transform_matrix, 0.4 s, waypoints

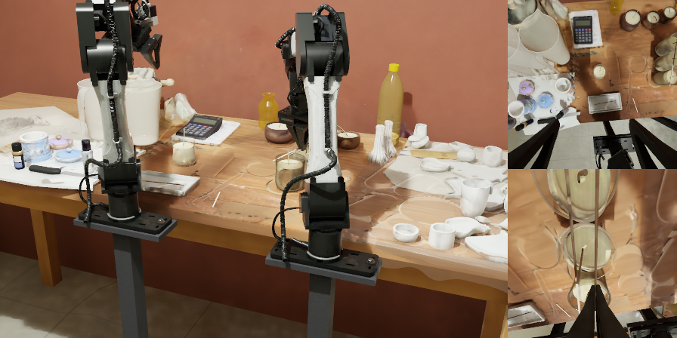R 350 -71 103, 8 -3 -100, -28 -96 1, 2. L 244 309 300, 48 -5 -87, -8 -100 1, 94. Camera -957 -442 602, 86 33 -38, 36 -93 0
right matrix: 0.956 -0.282 0.075 0.350 -0.280 -0.959 -0.033 -0.071 0.081 0.010 -0.997 0.103; gripper: 0.002
left matrix: 0.872 -0.082 0.483 0.244 -0.069 -0.997 -0.046 0.309 0.485 0.007 -0.874 0.300; gripper: 0.094

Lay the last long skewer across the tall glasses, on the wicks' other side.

right matrix: 0.954 -0.289 0.082 0.349 -0.288 -0.957 -0.031 -0.068 0.087 0.006 -0.996 0.094; gripper: 0.000
left matrix: 0.871 -0.083 0.484 0.244 -0.069 -0.997 -0.046 0.309 0.486 0.007 -0.874 0.300
